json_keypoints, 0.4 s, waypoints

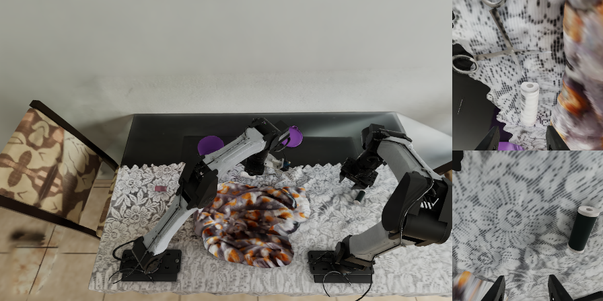R 251 -370 75, -10 8 -99, -62 -78 0, 43. L 316 -36 63, 3 11 -99, -97 23 -1, 45. Camera -81 42 869, 51 2 -86, 1 -100 -2
{"right": {"points": [262.2, -379.2, 194.4, 270.3, -345.4, 75.3, 231.2, -394.7, 75.3]}, "left": {"points": [312.5, -48.6, 182.5, 284.8, -28.5, 63.1, 347.6, -43.3, 63.4]}}

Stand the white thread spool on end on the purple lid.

{"right": {"points": [236.3, -448.1, 206.6, 250.2, -417.2, 87.0, 209.8, -467.0, 86.7]}, "left": {"points": [304.2, -52.5, 134.1, 283.0, -28.9, 14.9, 338.6, -41.5, 16.2]}}
